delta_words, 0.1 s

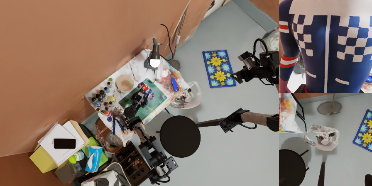R 571 870 346, -26 88 39, 85 1 53, 94. L 32 996 256, 53 1 85, 85 -1 -53, 51. Camera 1185, 0 97 24, 100 0 0

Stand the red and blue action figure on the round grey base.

R right 0 L left 1 up 49 near 1 ccw 5 close 41
